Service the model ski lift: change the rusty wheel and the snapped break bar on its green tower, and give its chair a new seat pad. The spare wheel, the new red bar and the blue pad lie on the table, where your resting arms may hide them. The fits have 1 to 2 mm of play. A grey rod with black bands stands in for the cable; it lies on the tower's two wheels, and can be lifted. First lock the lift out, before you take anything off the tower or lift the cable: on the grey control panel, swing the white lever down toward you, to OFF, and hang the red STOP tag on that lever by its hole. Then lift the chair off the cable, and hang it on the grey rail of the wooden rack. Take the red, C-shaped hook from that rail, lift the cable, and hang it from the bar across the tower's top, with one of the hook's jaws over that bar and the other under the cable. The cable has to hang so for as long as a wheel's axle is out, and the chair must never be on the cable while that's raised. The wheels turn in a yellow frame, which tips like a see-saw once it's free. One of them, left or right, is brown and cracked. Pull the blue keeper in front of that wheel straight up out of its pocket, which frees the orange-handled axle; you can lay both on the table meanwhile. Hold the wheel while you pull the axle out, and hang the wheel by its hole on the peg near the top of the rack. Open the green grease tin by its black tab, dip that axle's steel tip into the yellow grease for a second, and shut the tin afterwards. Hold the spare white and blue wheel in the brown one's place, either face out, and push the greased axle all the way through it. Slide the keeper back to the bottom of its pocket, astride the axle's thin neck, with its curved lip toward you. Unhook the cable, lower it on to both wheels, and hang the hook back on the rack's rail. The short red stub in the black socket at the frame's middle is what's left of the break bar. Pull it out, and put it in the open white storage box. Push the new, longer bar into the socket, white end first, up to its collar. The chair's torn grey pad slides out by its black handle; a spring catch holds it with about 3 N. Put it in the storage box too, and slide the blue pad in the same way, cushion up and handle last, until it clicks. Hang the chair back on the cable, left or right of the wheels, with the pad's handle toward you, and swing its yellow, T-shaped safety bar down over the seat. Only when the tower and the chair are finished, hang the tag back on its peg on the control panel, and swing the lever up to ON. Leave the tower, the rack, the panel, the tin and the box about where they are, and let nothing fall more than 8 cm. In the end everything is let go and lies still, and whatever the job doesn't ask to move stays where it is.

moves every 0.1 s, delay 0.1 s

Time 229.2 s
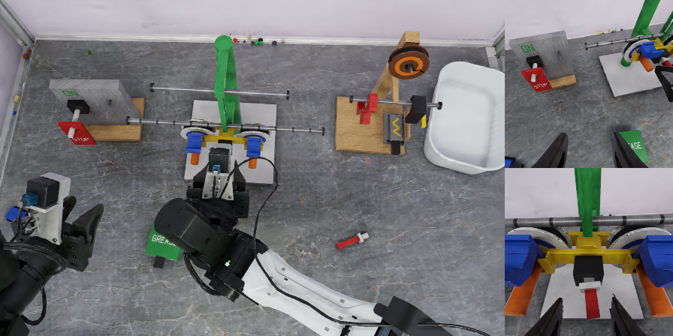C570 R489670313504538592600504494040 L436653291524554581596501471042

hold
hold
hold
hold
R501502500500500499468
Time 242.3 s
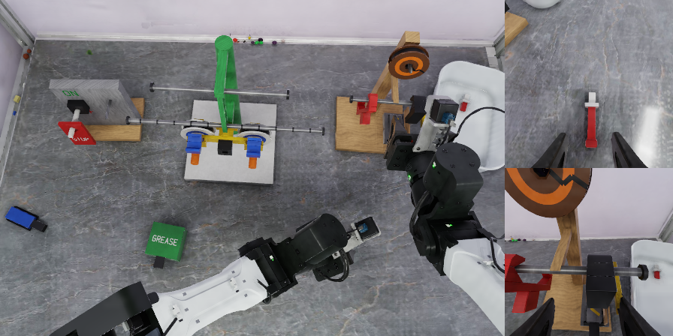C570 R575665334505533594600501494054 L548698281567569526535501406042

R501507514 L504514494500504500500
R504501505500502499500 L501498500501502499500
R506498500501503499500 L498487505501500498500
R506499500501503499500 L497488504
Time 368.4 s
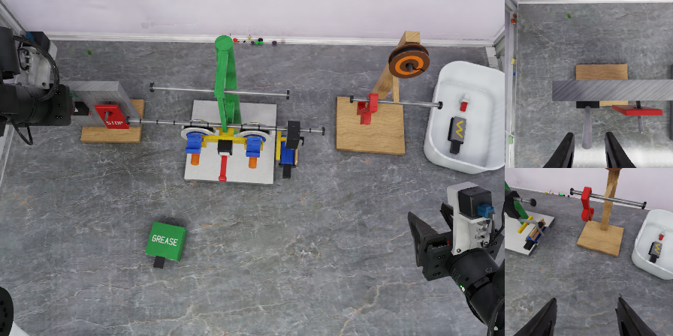C570 R570653287480553583597500523050 L415661338500589545600501498030

L505469456
L506480447497502498500
L507491447495503498500
L508497453494503498500
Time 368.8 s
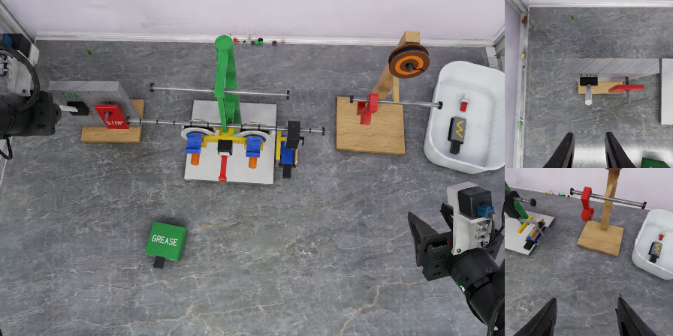C570 R570653287480553583597500523050 L414652327500588547600501498030

L507502468495503498500
L506504477495503499500
L502505491496501499500
L499506501497499500500
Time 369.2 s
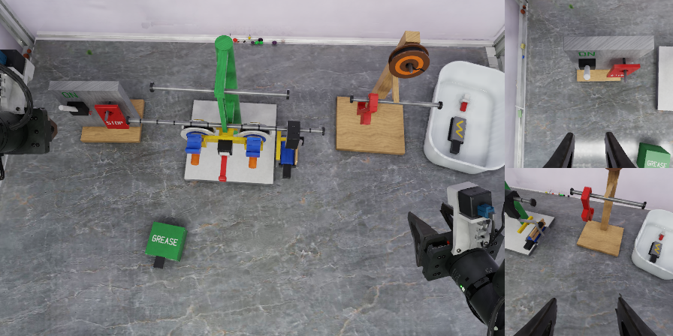C570 R570653287480553583597500523050 L415651322501589546600501498030

L499506501
L499505500
L500503497
L500500496
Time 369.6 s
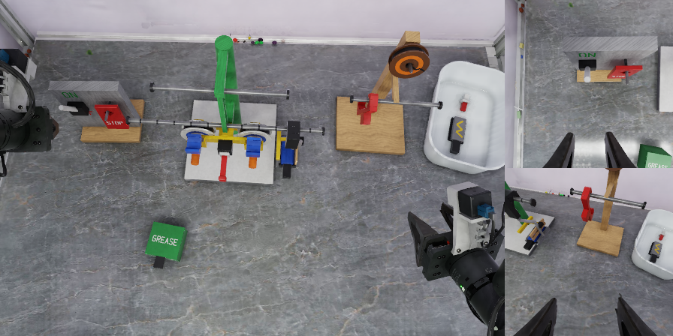C570 R570653287480553583597500523050 L415653323501589545600500498030

L500500496
L500500496
L500500496
L500501496
L500501496
L500501496
L500501496
L500501496
L500501495
L500502495
L500502495
L501502495
L500502495
L500502495
L501502495
L500502495
L500502495
L500502495
L501502495
L500502495
L500502495
L501502495
L501502495
L500502495
L500502495
L500502495
L500502495
L501502495
L500502496
L500501497
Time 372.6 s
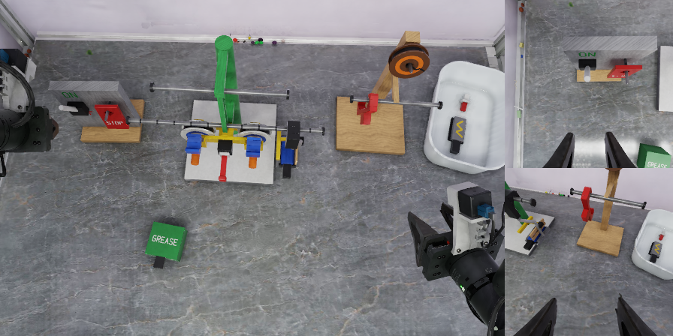C570 R570653287480553583597500523050 L415653323501590545600500498030

L500501498
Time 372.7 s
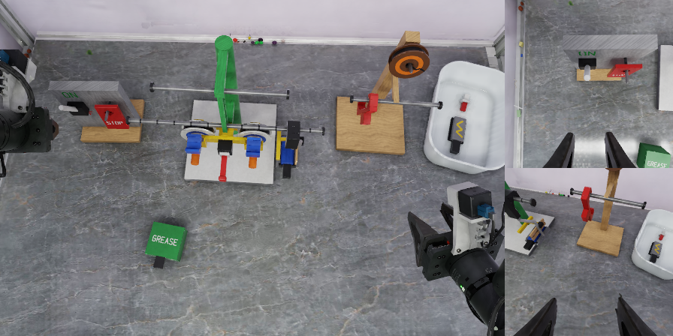C570 R570653287480553583597500523050 L415653323501590544600500498030

done
